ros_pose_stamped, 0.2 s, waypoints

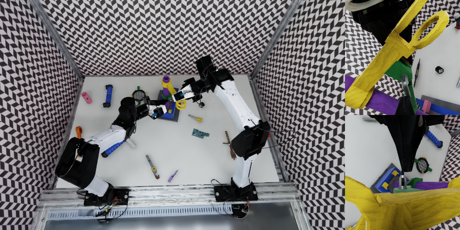R 402 -46 253, 16 65 -74, 76 40 52, 15. L 381 26 241, 49 -87 -5, -59 -29 -75, 0. Camera -92 19 943, 49 -3 -87, -3 -100 2
right_pose: {position: {x: 0.4019, y: -0.0461, z: 0.2531}, orientation: {x: -0.421, y: -0.833, z: -0.350, w: 0.080}}
right_gripper: {position: 0.0153}
left_pose: {position: {x: 0.3812, y: 0.0259, z: 0.2413}, orientation: {x: 0.418, y: -0.593, z: 0.685, w: 0.068}}
left_gripper: {position: 0.0000}

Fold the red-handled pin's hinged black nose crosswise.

right_pose: {position: {x: 0.4019, y: -0.0462, z: 0.2531}, orientation: {x: -0.421, y: -0.833, z: -0.349, w: 0.081}}
right_gripper: {position: 0.0000}
left_pose: {position: {x: 0.3758, y: 0.0250, z: 0.2367}, orientation: {x: 0.420, y: -0.599, z: 0.677, w: 0.079}}
